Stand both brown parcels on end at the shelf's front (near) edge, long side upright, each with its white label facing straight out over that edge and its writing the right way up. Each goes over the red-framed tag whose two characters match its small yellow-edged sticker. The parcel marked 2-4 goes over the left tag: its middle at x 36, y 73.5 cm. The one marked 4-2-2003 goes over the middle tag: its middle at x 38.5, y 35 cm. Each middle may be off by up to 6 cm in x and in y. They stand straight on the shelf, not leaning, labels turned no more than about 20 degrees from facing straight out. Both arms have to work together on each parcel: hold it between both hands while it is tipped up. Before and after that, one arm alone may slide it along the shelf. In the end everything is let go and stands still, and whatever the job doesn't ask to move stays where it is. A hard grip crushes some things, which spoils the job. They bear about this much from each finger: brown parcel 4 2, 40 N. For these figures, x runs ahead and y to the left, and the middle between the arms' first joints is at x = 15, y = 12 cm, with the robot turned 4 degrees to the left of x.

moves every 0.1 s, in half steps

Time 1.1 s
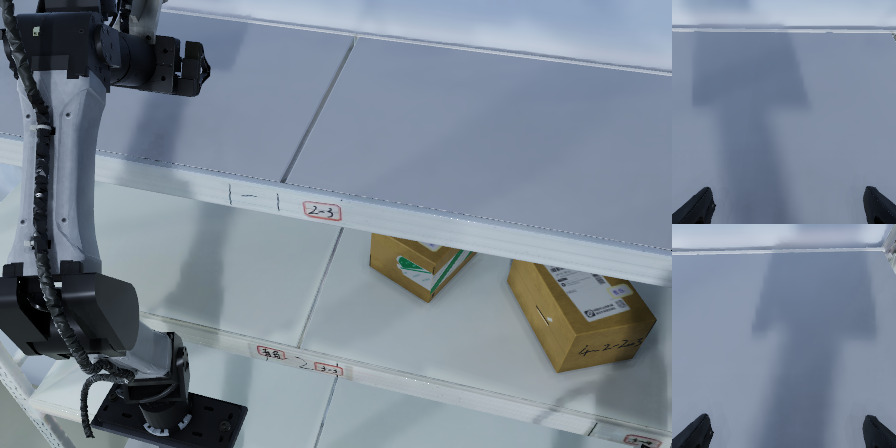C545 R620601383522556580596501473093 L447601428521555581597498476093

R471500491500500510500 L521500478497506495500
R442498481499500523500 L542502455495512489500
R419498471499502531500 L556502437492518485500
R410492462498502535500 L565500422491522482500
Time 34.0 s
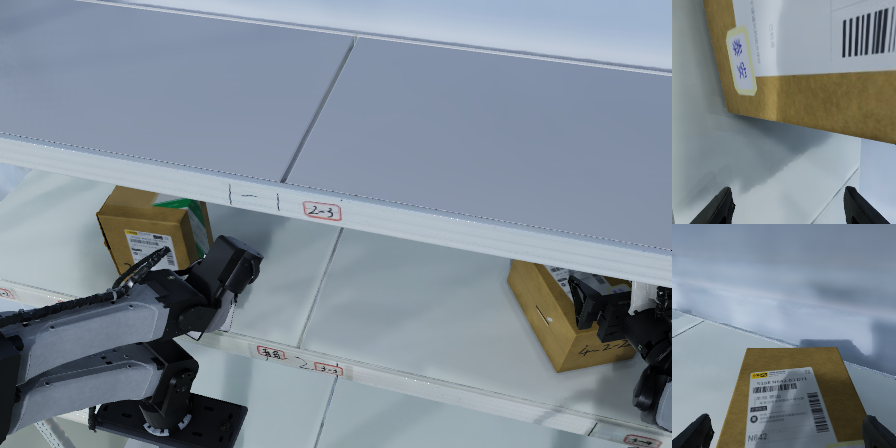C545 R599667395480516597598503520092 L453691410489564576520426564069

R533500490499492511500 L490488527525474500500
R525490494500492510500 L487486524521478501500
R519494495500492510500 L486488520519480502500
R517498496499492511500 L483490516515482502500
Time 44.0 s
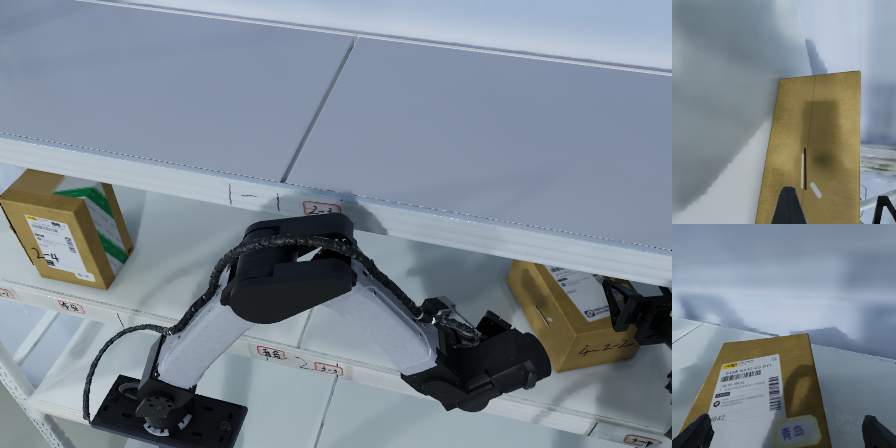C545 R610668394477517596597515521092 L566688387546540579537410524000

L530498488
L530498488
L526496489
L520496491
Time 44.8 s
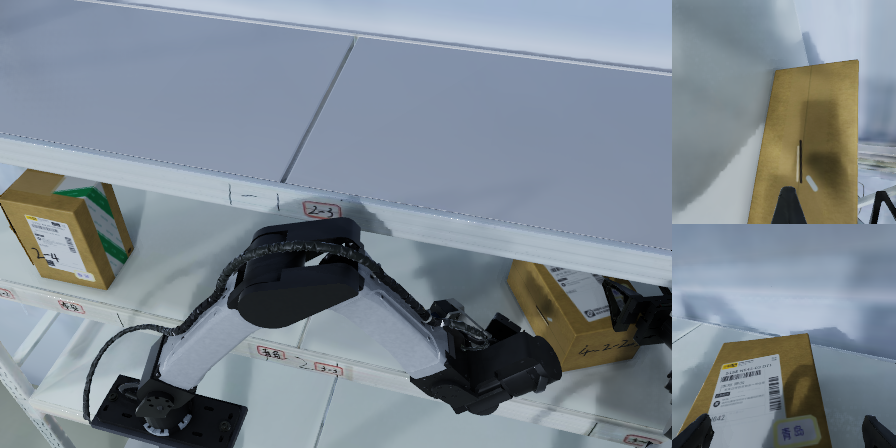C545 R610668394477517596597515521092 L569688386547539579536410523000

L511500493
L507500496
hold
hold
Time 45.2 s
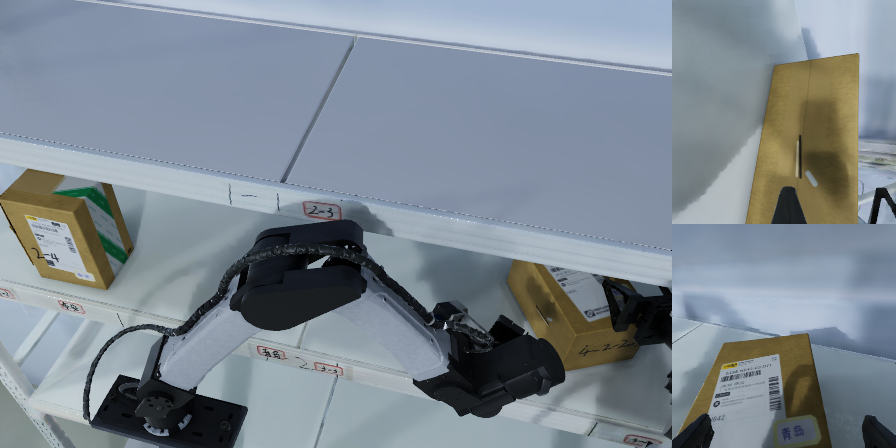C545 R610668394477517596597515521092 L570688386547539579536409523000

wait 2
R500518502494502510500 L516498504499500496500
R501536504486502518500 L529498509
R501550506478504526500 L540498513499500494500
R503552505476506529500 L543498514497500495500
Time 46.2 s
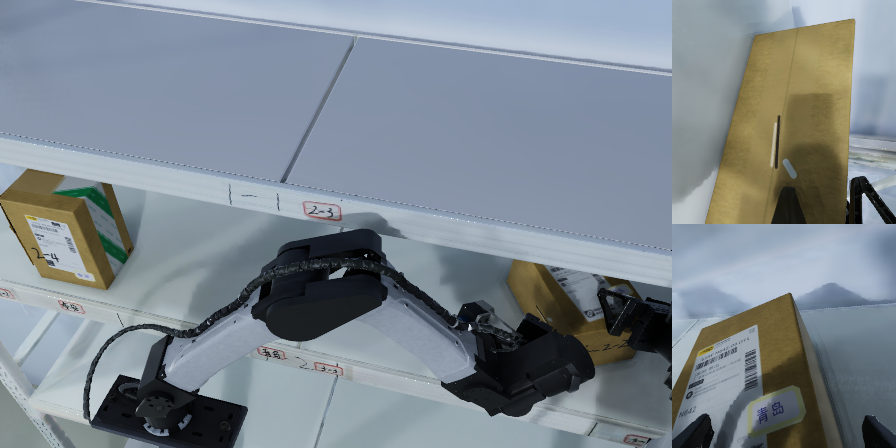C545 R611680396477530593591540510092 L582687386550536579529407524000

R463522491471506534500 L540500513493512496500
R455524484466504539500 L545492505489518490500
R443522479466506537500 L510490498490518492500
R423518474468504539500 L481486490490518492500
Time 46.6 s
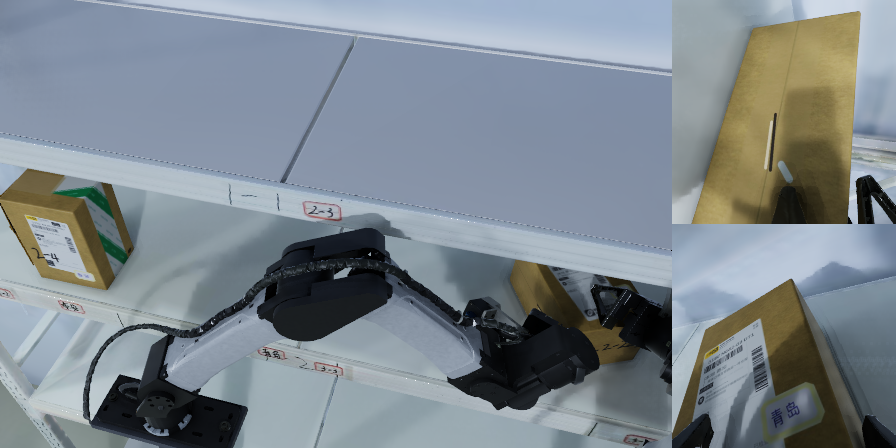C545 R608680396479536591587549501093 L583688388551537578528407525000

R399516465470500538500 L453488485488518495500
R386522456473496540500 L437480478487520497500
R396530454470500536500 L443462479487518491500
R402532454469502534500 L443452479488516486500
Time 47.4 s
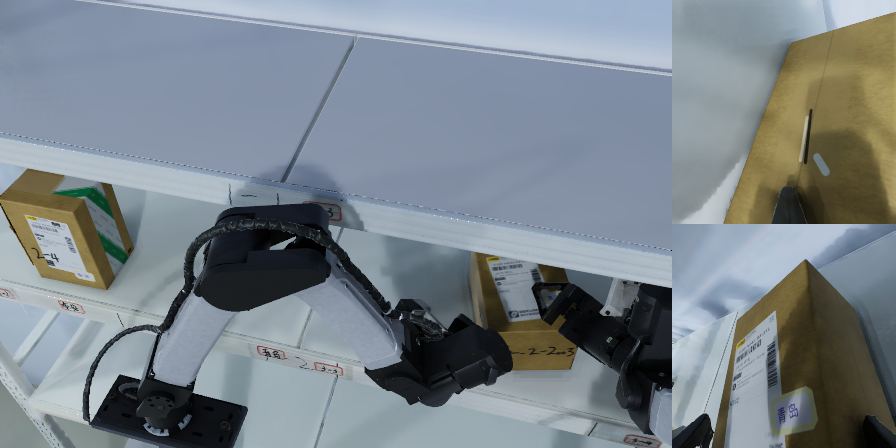C545 R581676390471541587575566495093 L555692386551548572541413528000

R417522463474502527500 L449450476488514478500
R417518463474502529500 L448450474488516478500
R418514467476502529500 L449450476488516478500
R417504471479502530500 L451452475488514478500
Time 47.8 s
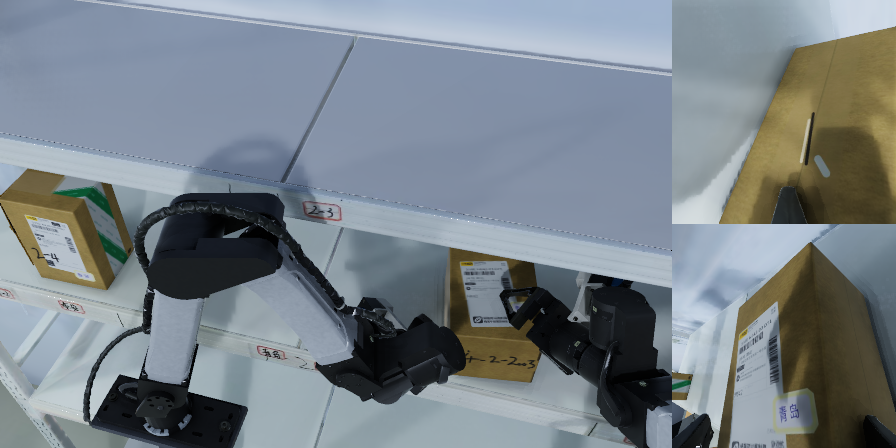C545 R568677385466546582569572488093 L540692384552550569544415529000

R414492476483502531500 L451454475490516478500
R411478481485502532500 L452458473490516478500
R407470482488500534500 L450460473490516478500
R405470484486500536500 L450462473491516480500
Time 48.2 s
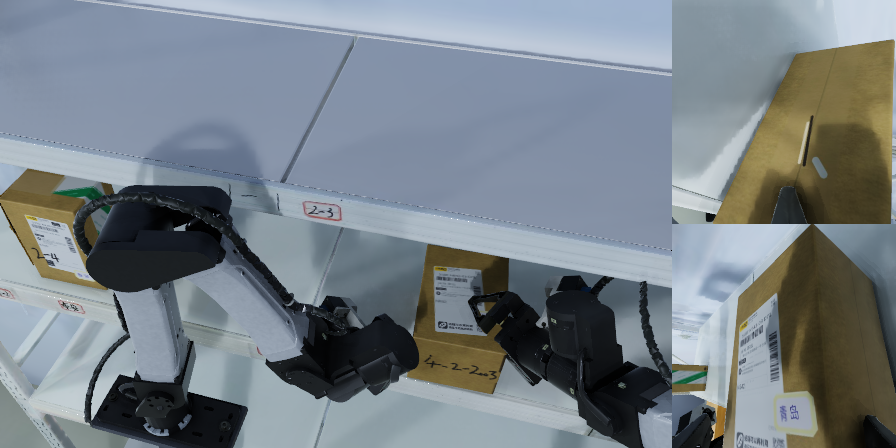C545 R555677382462549579561577482093 L527690383554552566545415529000

R401468483487500538500 L448464474491518480500
R412468487490498535500 L461466475491516480500
R419466489491500537500 L471470474491518482500
R428468491487500538500 L478474470492520483500
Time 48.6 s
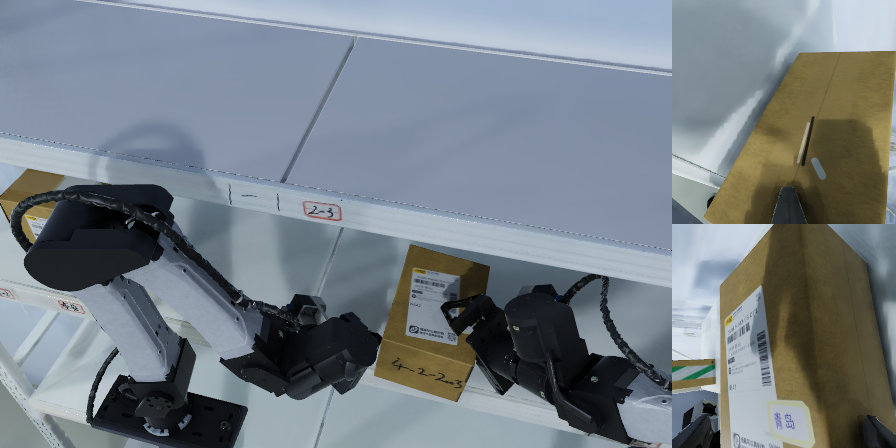C545 R545679379459553574555579473093 L516689382558551564543415529000

R468480496487510530500 L467488483496516493500
R507492502487520522500 L456500498500510500500
R517494504491518515500 L471502501500508502500
R523492494491514513500 L475504506500510502500
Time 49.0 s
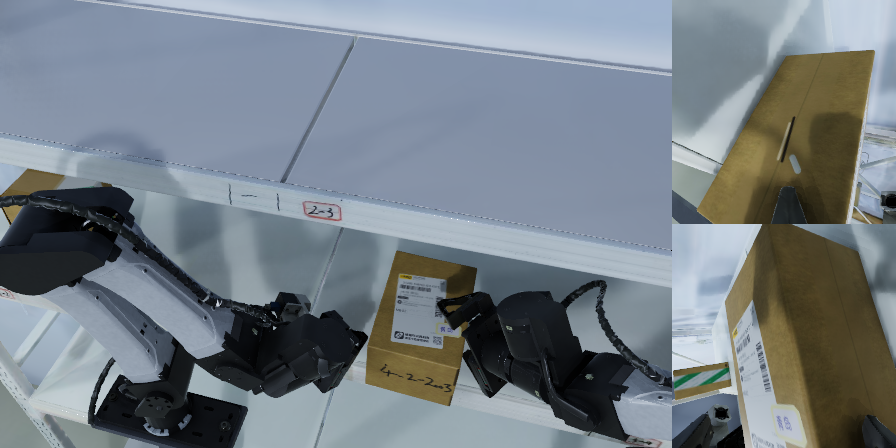C545 R543678379458553573544583465093 L512687381561549562542413527000

R527494485489512513500 L478506510498512500500
R546502493488514511480 L478508526496510501500
R561518506487514507480 L486508536496510501500
R571542520486514501469 L499512548497510503500
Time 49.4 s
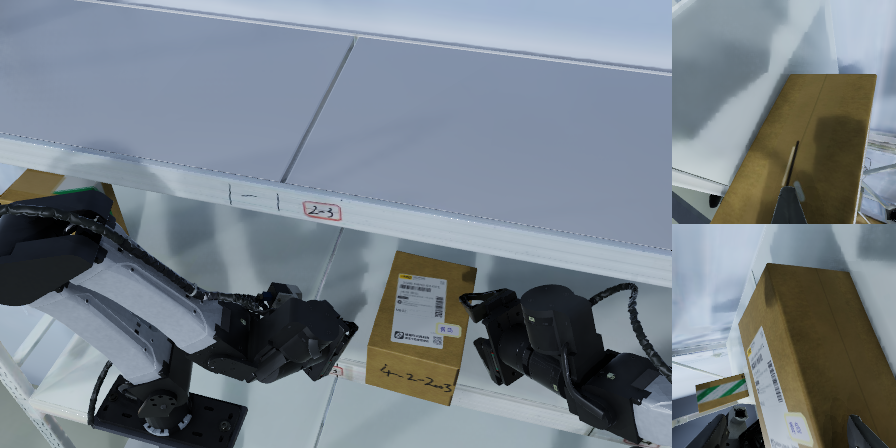C545 R551675381461551577533585460069 L508688387560551562543414529000

R568558524485510498479 L508514549497512503500
R545566532487504497468 L515518554497514503500
R525562541491498498479 L526512553496516499500
R505542530496494499489 L529498534499516494500
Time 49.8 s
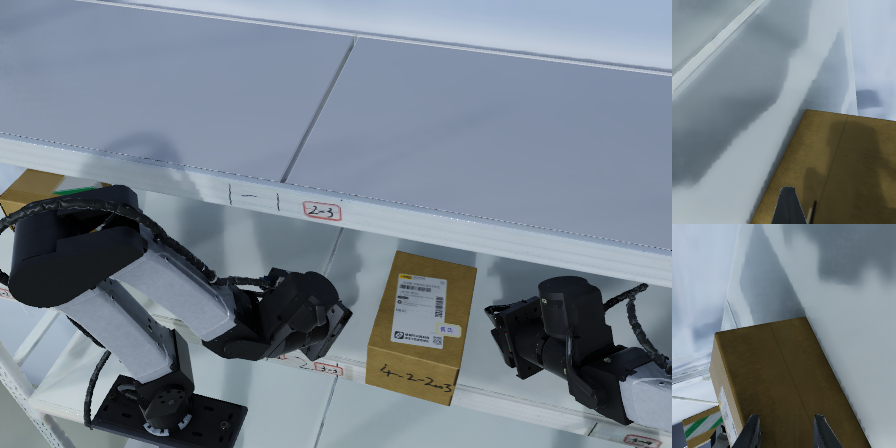C545 R560685387468560573531580448034 L507694398554557562548419533000

R497526530504492501479 L540484527501518489500
R492510533509492502479 L541478525503518487500
R493518537506494501488 L534484531501514489500
R495512530506496501500 L529484524501512489500
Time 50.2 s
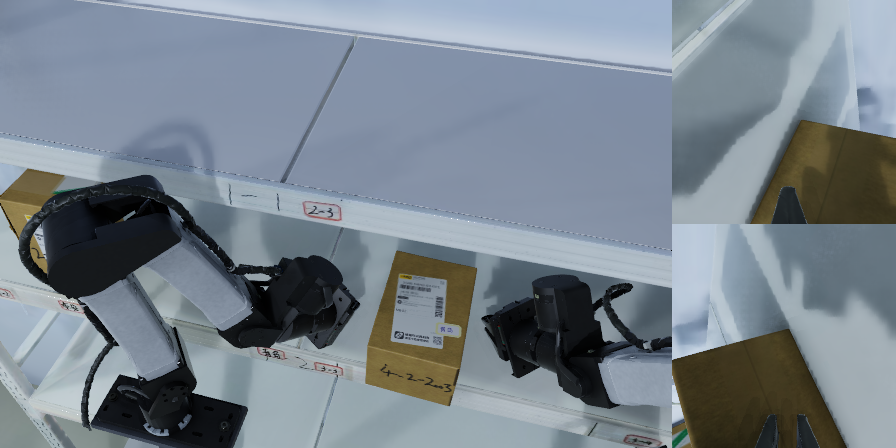C545 R559691391466562571532578446014 L510695403557557559548419532000

R491496531511496501487 L529484516501512489500
R489488530513496503487 L526484514503512489500
R488492528513496501500 L526484512504512491500
R489496523510496500500 L524482513504510491500
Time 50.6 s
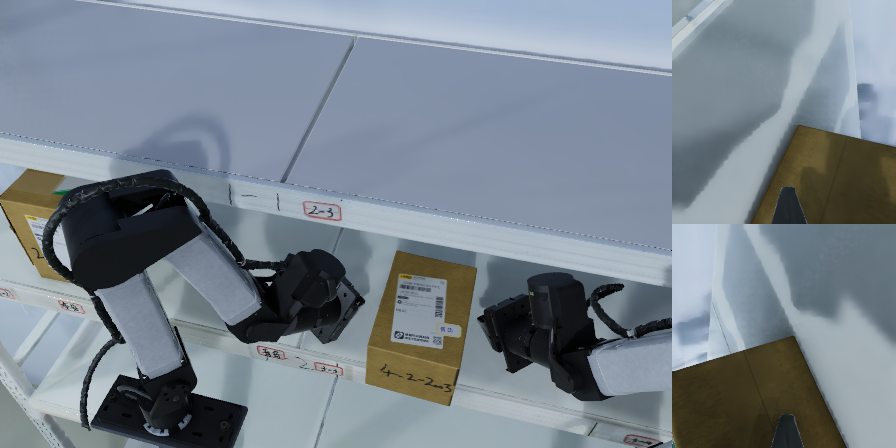C545 R558693394465560572531580448000 L512696405559557557549418531000

R491498523508496500500 L523480511504510491500
R491496523508496500500 L522482513504508491500
R490496519508496500500 L517484512502508491500
R495494514508498500500 L514484507502508491500
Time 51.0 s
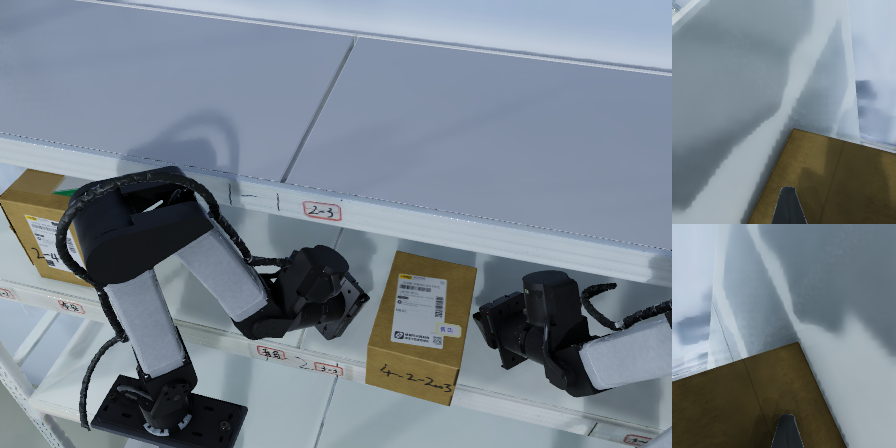C545 R557694396464559572531580449000 L514696406560557557548418531000

R496492509506498499500 L513482503502508491500
R498492507 L511482501502506493500
R499494504 L511484501502506493500
R500496502 L509484502502506493500
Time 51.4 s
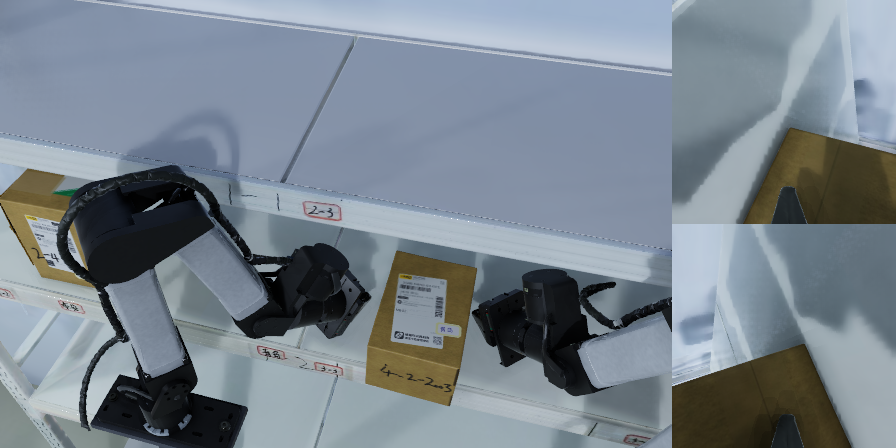C545 R557693397464558573531581450000 L515695406561556556548418530000

L507486502502506493500
L504488501503504495500
L504490499
L501494498
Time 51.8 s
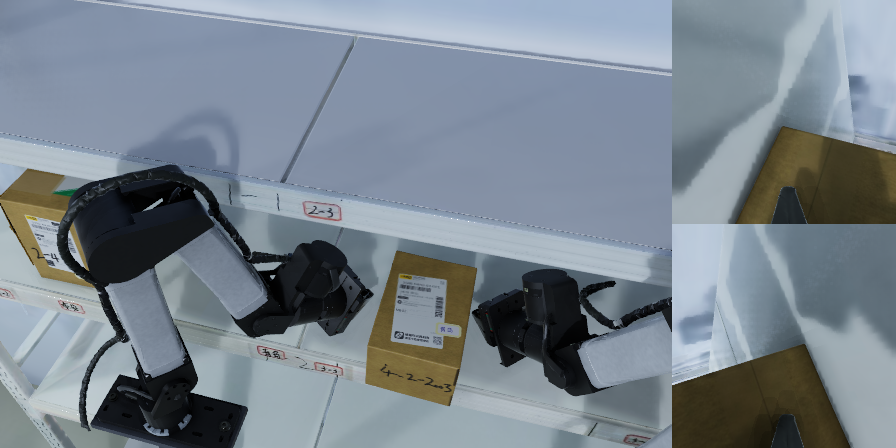C545 R557693397464558573532581451000 L515694407563555555547417529000

L500496498
hold
hold
hold
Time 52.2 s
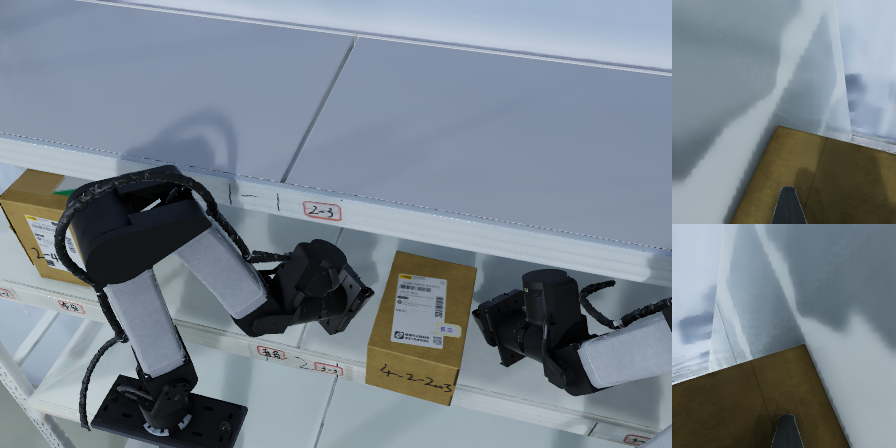C545 R557693397464558573532581451000 L516693407564554555546416528000

L498504499
L498504499
L498504499
L498504499
L498504499
L496504499
L496502501
L498502500
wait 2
R508502498502502501500 L512500505501502498500
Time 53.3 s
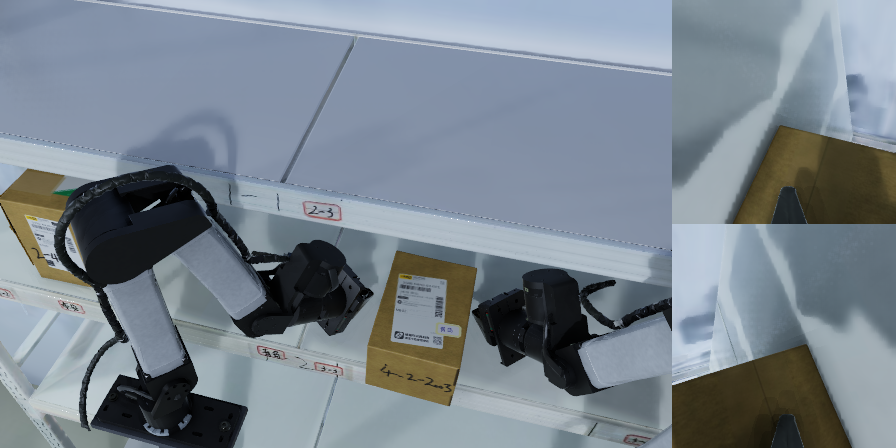C545 R557693397464558573532581452000 L515693407564554555546416528000

R513502495507502502500 L523500509501504496500
R499502496509500504500 L534500504502506493500
R486508495507498504500 L545498499502510491500
R466490504515492511500 L558476492506516482500
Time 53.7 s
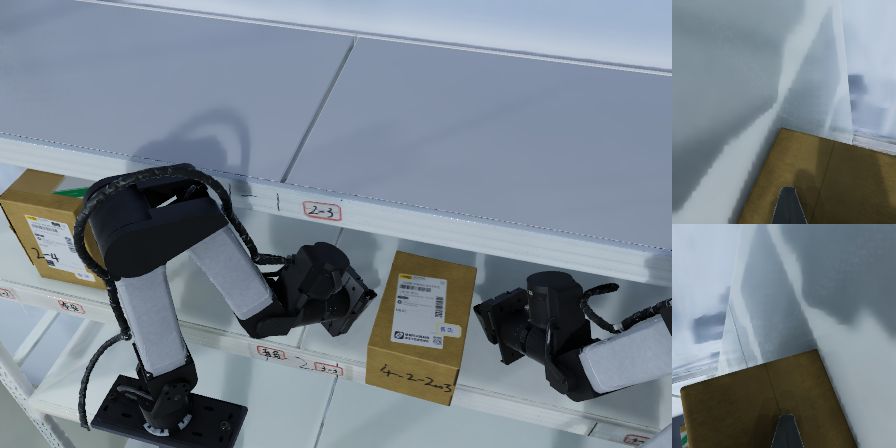C545 R556691398463552577530585457000 L518695407565553555546416528000

R454478505522488515500 L568458485510522473500
R464466503525490517500 L558444486513520470500
R475456498525492519500 L544436493516516471500
R476438494528490520500 L539416490517514469500
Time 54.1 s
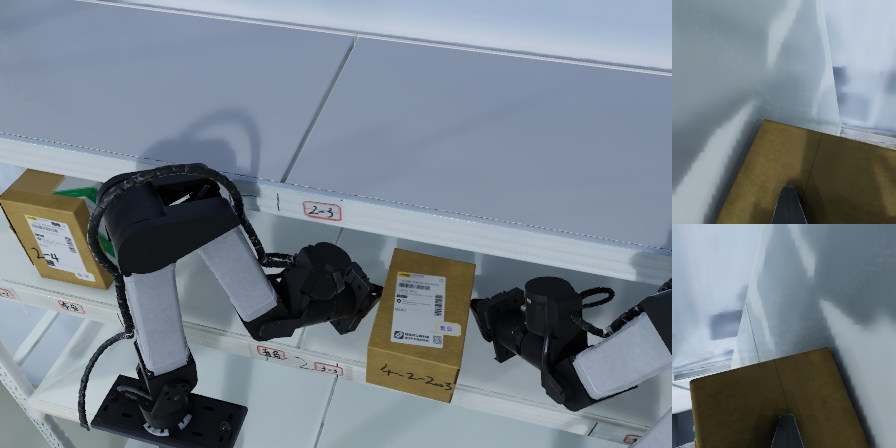C545 R555689400462544581527589464000 L521692408569547555541412523000

R473428492528488520500 L532406488519514469500
R475416492530488519500 L530394488522514466500
R475414490530488519500 L530388486524512463500
R476420487528488520500 L530390486524512465500
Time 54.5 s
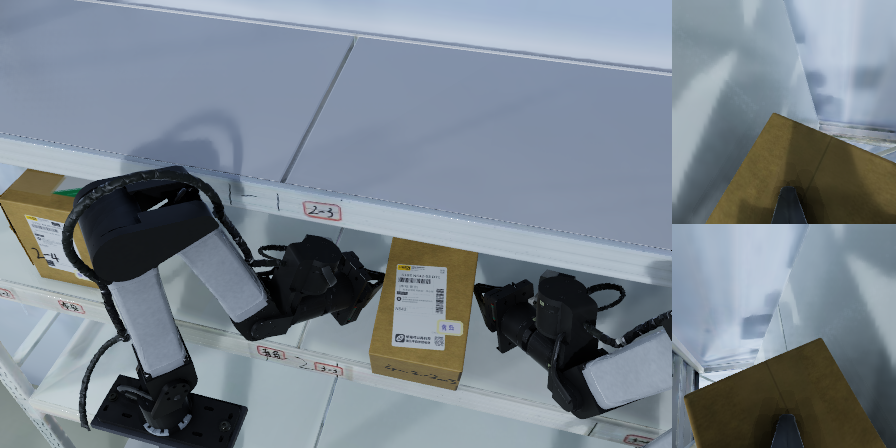C545 R555678400460530587522595477000 L521683408573536558533407516000

R476426485525486519500 L528392487524510465500
R476428485525486517500 L525392486522510466500
R478430485523486517500 L524394482523510468500
R480430486522488515500 L526396479521512468500
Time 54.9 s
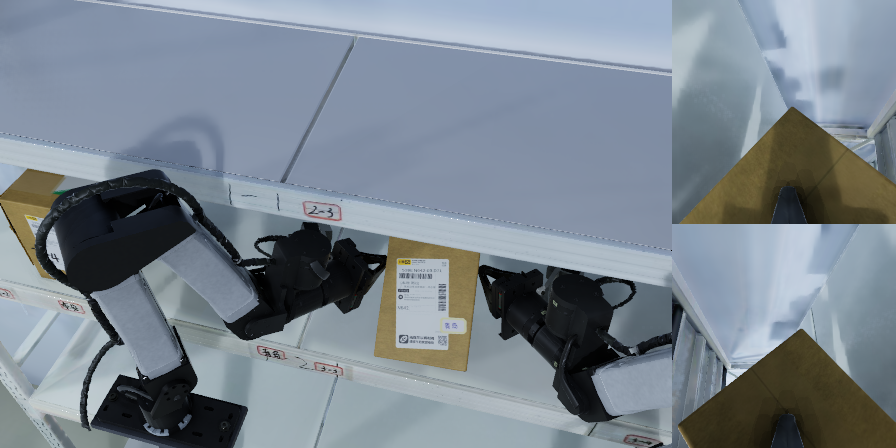C545 R555667400459516590516598489000 L521673408576523561524403508000

R482430486522488515500 L527400477521514470500
R461442491520488514500 L505418478517514475500
R437454497515486511500 L483432480514516480500
R409470500508482508500 L455450484509514485500
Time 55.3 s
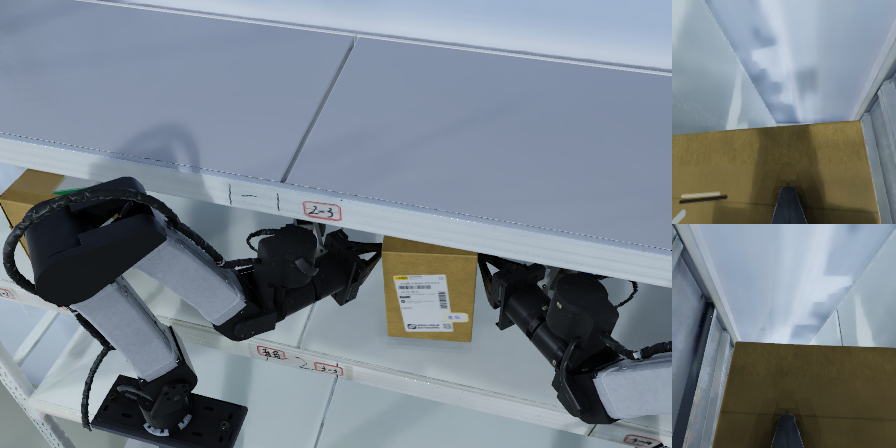C545 R552661400458507590512599497000 L518665408576515563517401502000

R394476506506480507500 L445466487506516492500
R401478506506482509500 L453482485503518497500
R402482506504484507500 L454496482499520502500
R402482506504484507500 L453504479495522503500
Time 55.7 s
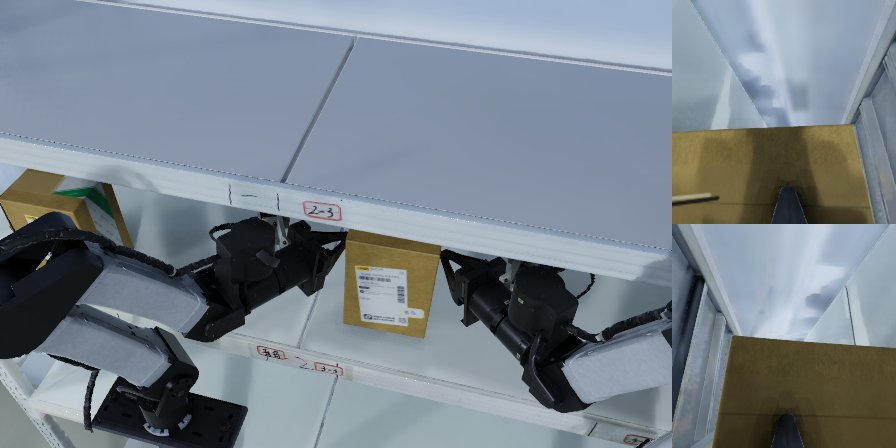C545 R538661401452508588512599497000 L504662410574512566515401501000

R404476505506484509500 L457506478495522505500
R401478506504484509500 L457506476495522505500
R398482505504486507500 L453510477493520506500
R402482504504486507500 L459512475491522506500
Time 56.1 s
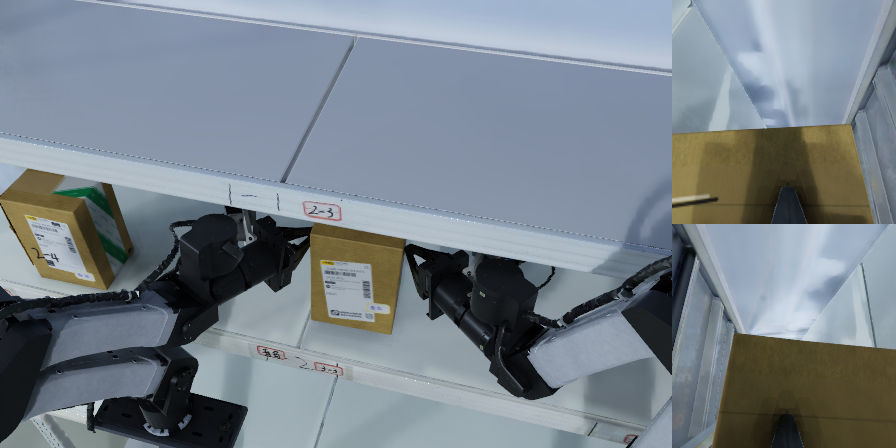C545 R525660403449508586512599498000 L491661412571512569515401502000

R400484502502484508500 L459510475493522504500
R400488502501484506500 L457508476493520504500
R403492501499486504500 L463508474493522504500
R397494501499484504500 L461506477493520504500
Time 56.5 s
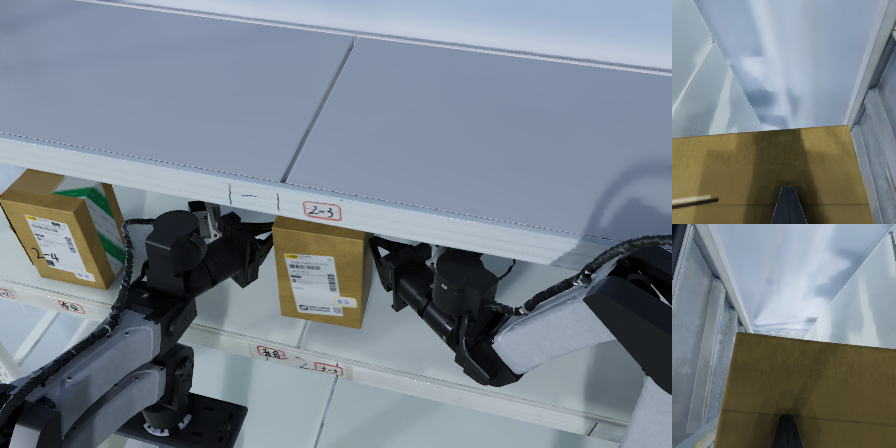C545 R512658405445505584510599500000 L478661414567514573516401504000

R397498499499484502500 L458502480495518503500
R415504498496486501500 L476494477496520501500
R424504494496486501500 L485478479502520501500
R433504494499488502500 L488468484505518503500
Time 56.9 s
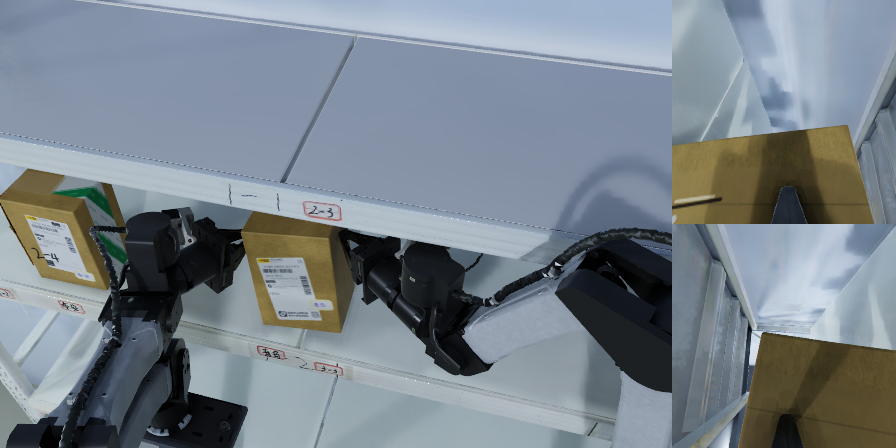C545 R502656406443504582509600501000 L468665415563520575518402512000

R443518494496488501500 L495470489507520504500
R454532489496486501500 L506478492507520504500
R469552485493488496500 L521500486499524504500
R476562485490488494500 L527514483495526503500
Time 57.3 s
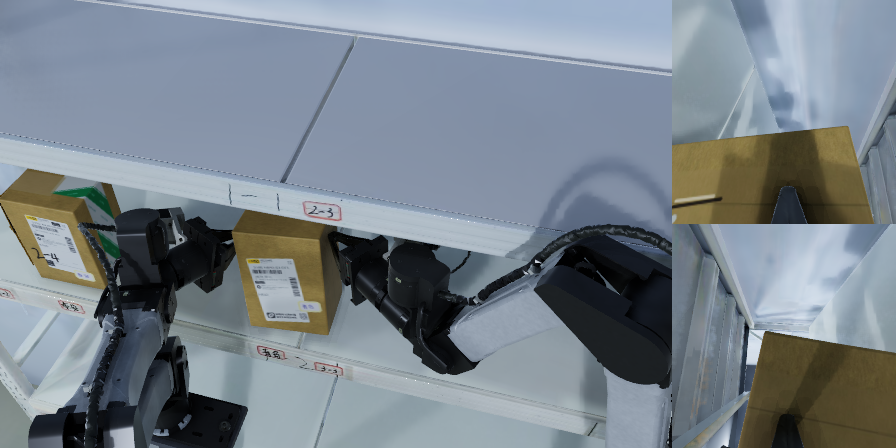C545 R498659407443504582509600501000 L465667416561524575521403514000

R488562486490492492500 L513504493497518505500
R501572489486496487500 L496504501496510507500
R520574483484496485500 L481502505495506505500
R539576476484496485500 L465494509497504505500
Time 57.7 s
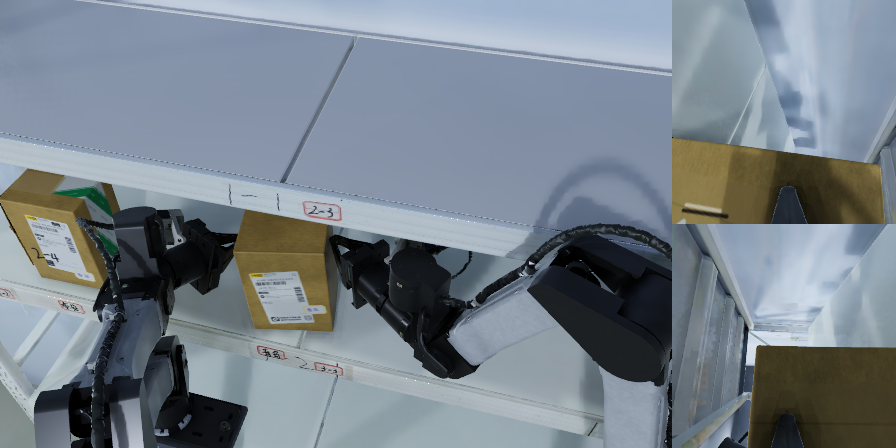C545 R500662407443506582510599500000 L463670417561529574525405517000

R555560457486496487540 L454482505501502504540
R562528443492496494540 L454474499502504501540
R553496448498496500540 L469472491506506501540
R544486452501496504540 L478474487506508499540
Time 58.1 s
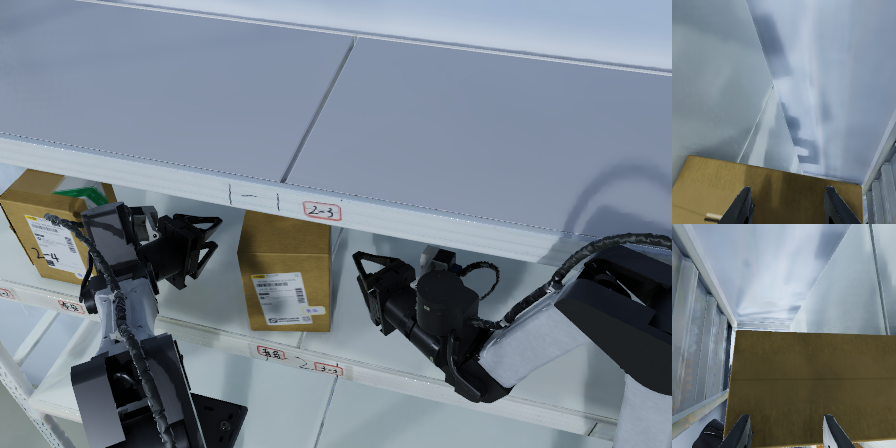C545 R509667399443512581515599496054 L453669418556531577526405519055

R537494456501496504540 L484478485505508497540
R537504458498496500529 L483478490503508497528
R532504463498496500513 L485476491503508497512
R522502472498496500505 L494478493503508497505
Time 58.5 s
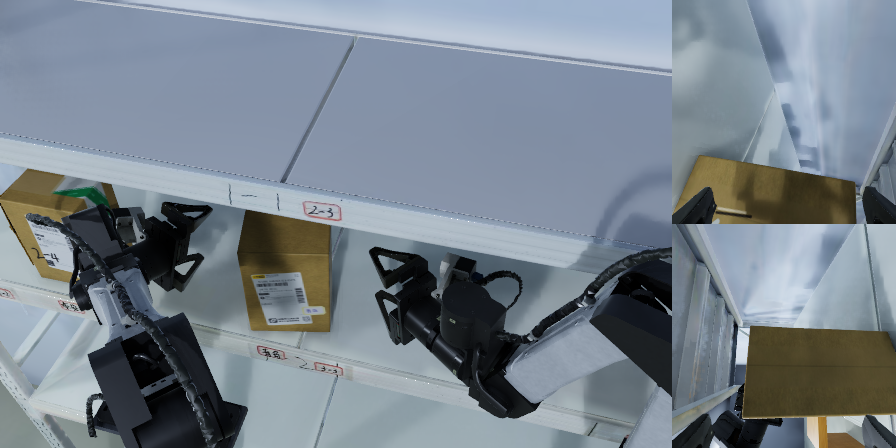C545 R515665394443510582513599497092 L449668417555531578526405519092

R517506475 L496480493505508497500
R513512476 L499480494505508495500
R513512476 L495478495505506495500
R513512476 L495476497505506495500
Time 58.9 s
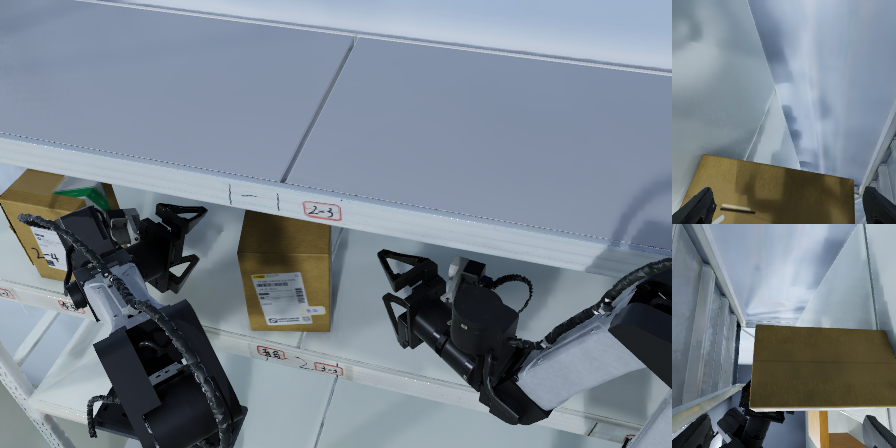C545 R518664392443509582513599498092 L447668416554530578525405519092

R513512476 L495476497505506497500
R513516476 L495478497505506497500
R509518479495496497500 L498478499505506495500
R504520483495496497500 L501480498505506495500
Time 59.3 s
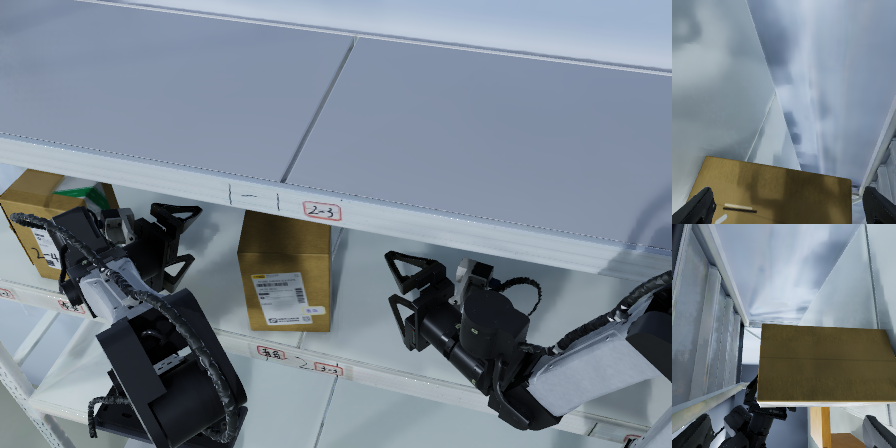C545 R520663390443508582512599498092 L445667416554530578525405519092

R501522485495496497500 L504478499505506495500
R499520488495496497500 L504478499505506495500
R499520488495496497500 L504478501505506495500
R499518488495496497500 L504478501505506495500
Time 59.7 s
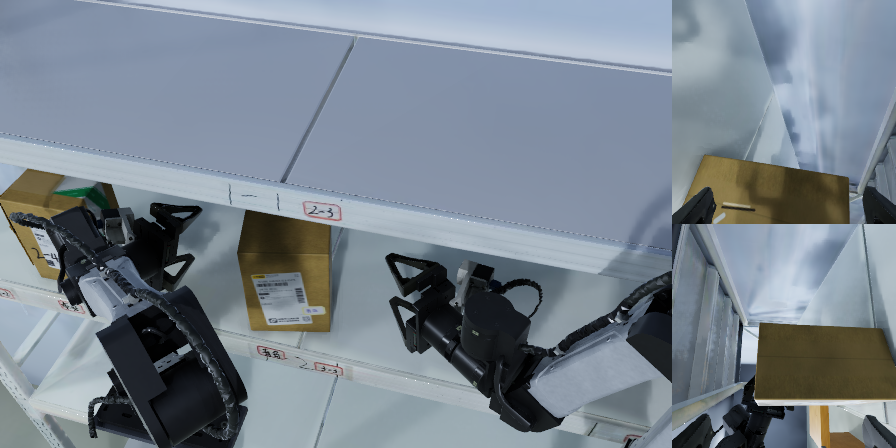C545 R520664390443509581512599498092 L446667416555529578525405518092

R498516490 L504482501503504497500
R497510495 L504490499
R497506497 L501496498
R500506498
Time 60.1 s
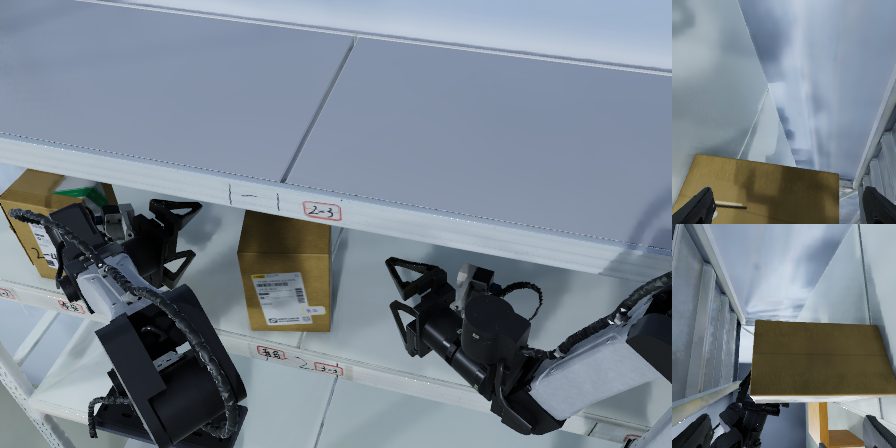C545 R520664389442510581513599497092 L446665416557528578524404517092

R500506498
R500506498
hold
hold
hold
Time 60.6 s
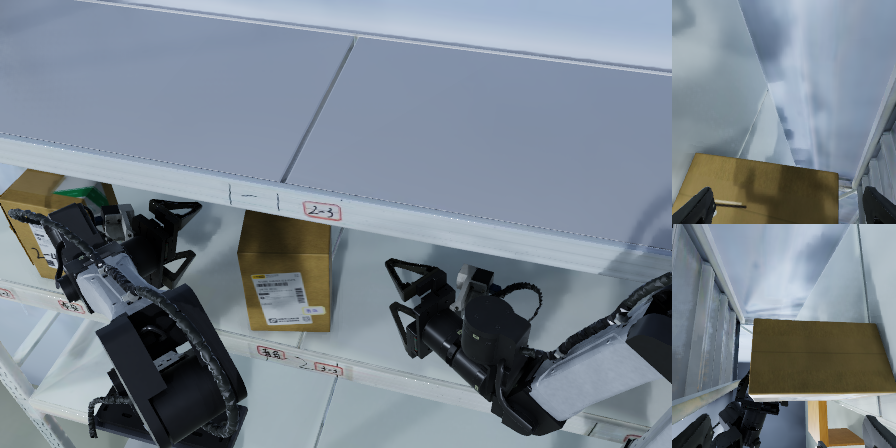C545 R520665389442510581513599497092 L446665416557528577523404517092

R490514517497502495481 L507512496496500501480
R481526533494504491481 L514524490490500502480
R472534552491506488468 L523540486484500504469
R468528563493508487479 L526554481479500505480
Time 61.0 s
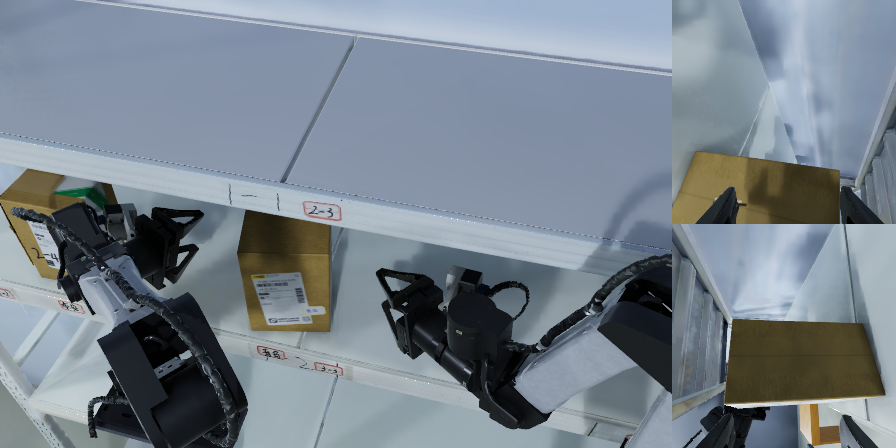C545 R516670392443516580517598492060 L448665415557529577526405517059

R470528569493508487468 L527568477474500502469
R472536569490508486479 L527574475471498501479
R472540569490508484468 L526576473469498501468
R469540565490508484479 L528572472470498503479
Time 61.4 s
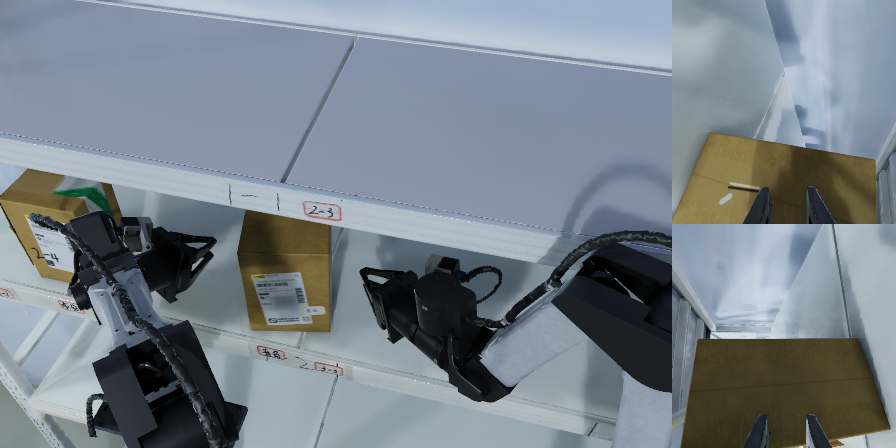C545 R510676401446523581523597487019 L453672412559536572529407523019

R468538562492506483476 L527568475472498503476
R469536557492506485486 L527566477472498503487
R471532550492504485500 L528562481473498500500
R470528545495504487500 L529554485475498500500
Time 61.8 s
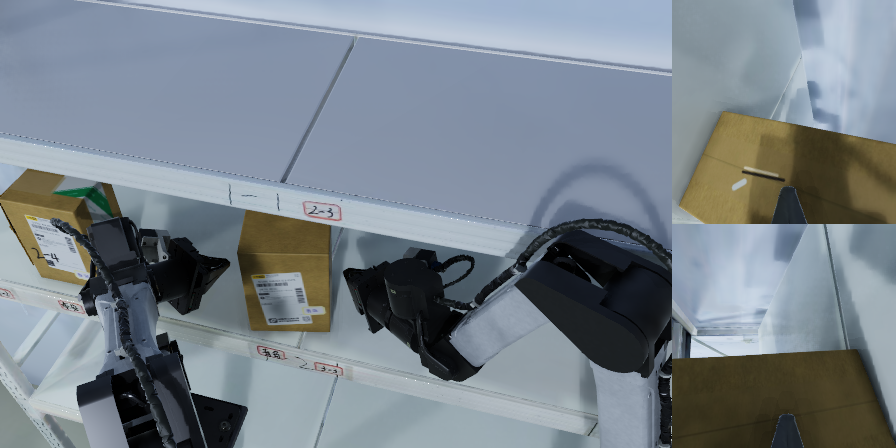C545 R504681408448530580527595483000 L459677409561543566532410530000

R468518530495500489500 L531544490481498498500
R466512519498498490500 L533532498487498499500
R457498502499488496500 L530518503495502495500
R443488487500478502500 L528506505500504492500
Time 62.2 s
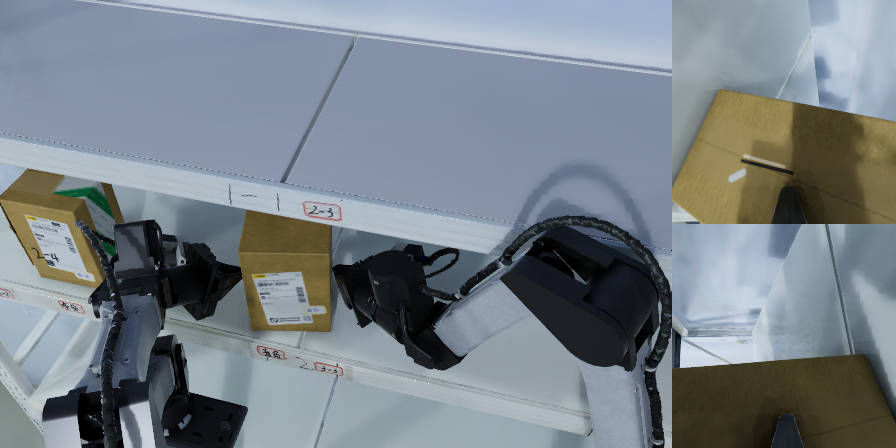C545 R500682411449532579530594481000 L465680407565545561532411532000

R451482483501478506500 L515504509506504490500
R452478479502476508500 L515502509508506490500
R452478473502474510500 L513502511510510489500
R455476468503474512500 L513500511509512487500
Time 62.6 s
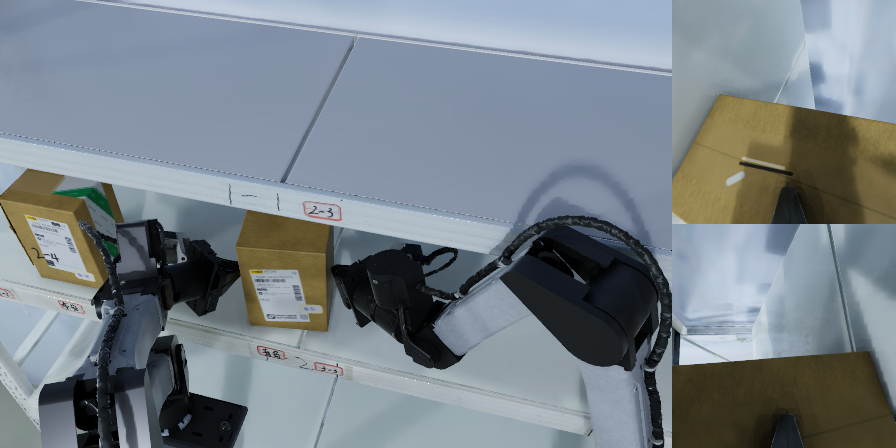C545 R499683411447533579530594481000 L464680410564543564531410530000

R456476463503476514500 L515500509509514485500
R457476461505478513500 L518500506511518487500
R459476461503480514500 L519504502509520487500
R459476459503482514500 L518506500509520487500
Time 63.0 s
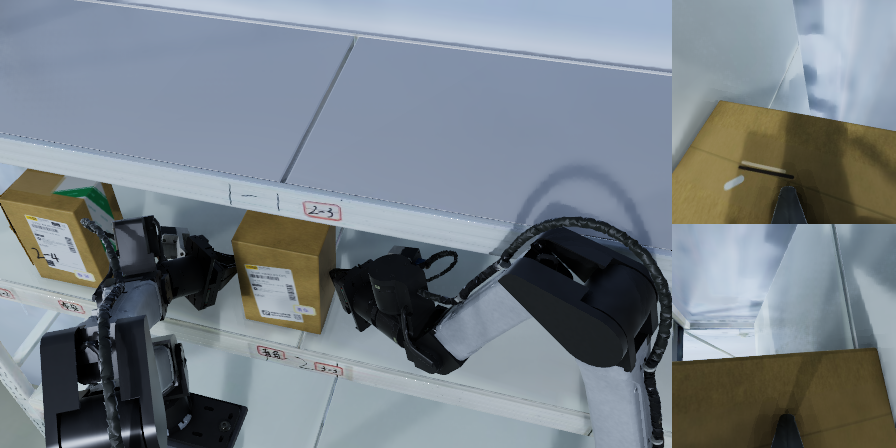C545 R499683409445531577528594482000 L464680414568539563528408527000

R460474463503482514500 L521508493505520488500
R460474464503484514500 L521510486502518491500
R486490475500492508500 L502512493502510500500
R510506481499500502500 L481512505504500507500
